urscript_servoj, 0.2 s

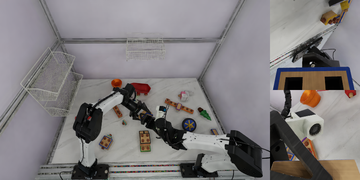R joints 57 77 32 23 24 58, 266 -16 160, 79 49 -36, 11 -71 -70, 87. L joints -29 111 86 -55 59 -49, 269 -14 164, -36 -79 -51, 37 -62 70, 63. Camera -127 62 878, 65 -1 -76, -2 -100 0
servoj([0.9985, 1.3456, 0.5531, 0.3932, 0.4224, 1.0152]) # right
rq_move(18) # right
servoj([-0.5073, 1.9420, 1.5094, -0.9553, 1.0302, -0.8471]) # left
rq_move(83) # left

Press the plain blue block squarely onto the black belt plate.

servoj([0.9958, 1.3431, 0.5541, 0.4000, 0.4138, 1.0080]) # right
rq_move(17) # right
rq_move(196) # left
